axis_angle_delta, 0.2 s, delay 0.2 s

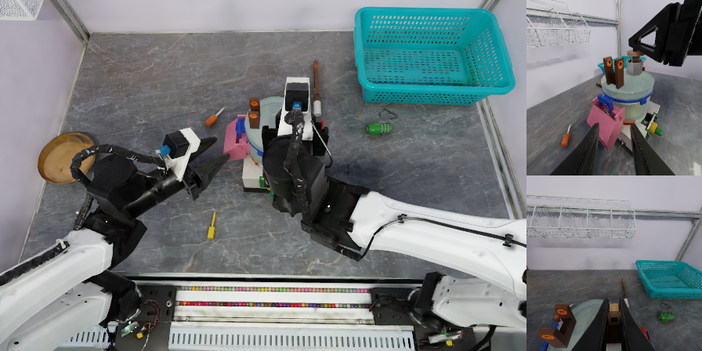R 324 -41 254, 100 -7 -6, -7 -100 4, 13. L 273 108 169, 62 -77 -13, -78 -62 -8, 41. Camera 5 -2 693, 38 3 -92, 1 -100 -3

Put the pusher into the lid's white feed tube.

right position: 0.3 0.1 -1.0; rotation: 0.78 -0.52 0.34 0.8; gripper: 0.0
left rotation: -0.37 -0.93 0.01 0.1; gripper: 4.0
